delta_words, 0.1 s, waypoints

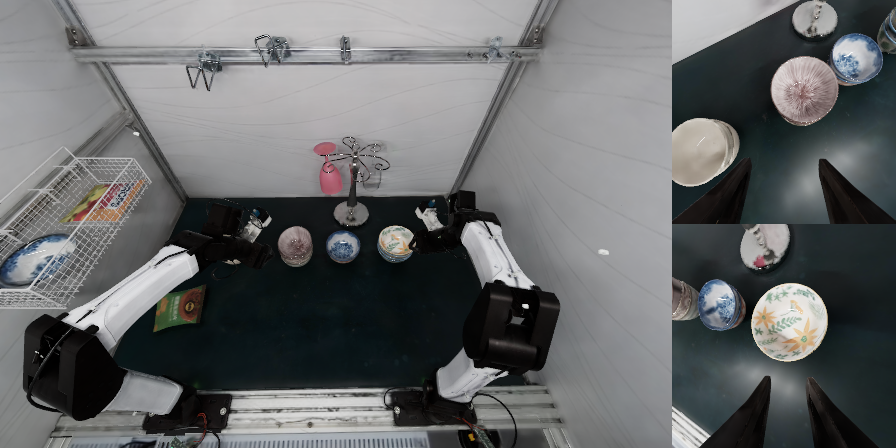R 248 643 455, -34 86 38, 93 25 27, 39. L -219 629 431, 31 80 51, 85 0 -52, 70. Camera 798, 0 76 64, 100 0 0

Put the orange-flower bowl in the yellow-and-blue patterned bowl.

R right 10 up 4 near 21 tipaway 12 cw 10 tipright 12 open 32 L right 0 tipright 1 open 1
